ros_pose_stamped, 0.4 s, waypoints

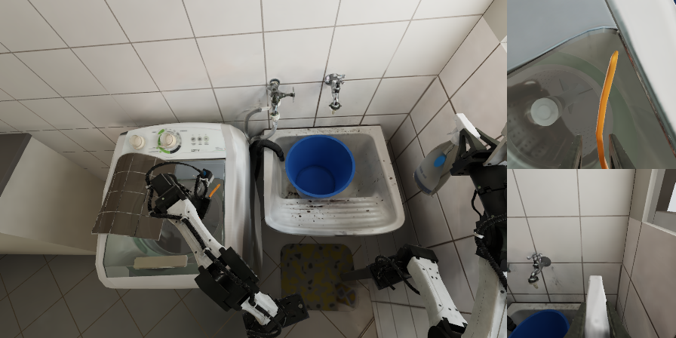R 221 -328 729, 94 -34 0, -34 -94 0, 18. L 410 334 433, 32 -25 -92, -69 -73 -4, 25. Camera 68 187 1217, 45 -6 -89, -32 -94 -10
right_pose: {position: {x: 0.2211, y: -0.3284, z: 0.7291}, orientation: {x: 0.697, y: -0.124, z: 0.696, w: 0.121}}
right_gripper: {position: 0.0176}
left_pose: {position: {x: 0.4104, y: 0.3343, z: 0.4325}, orientation: {x: 0.907, y: -0.366, z: 0.198, w: 0.057}}
left_gripper: {position: 0.0247}

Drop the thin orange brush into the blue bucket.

right_pose: {position: {x: 0.2212, y: -0.3283, z: 0.7291}, orientation: {x: 0.697, y: -0.124, z: 0.696, w: 0.120}}
right_gripper: {position: 0.0006}
left_pose: {position: {x: 0.4101, y: 0.3336, z: 0.4305}, orientation: {x: 0.907, y: -0.367, z: 0.198, w: 0.057}}
left_gripper: {position: 0.0000}
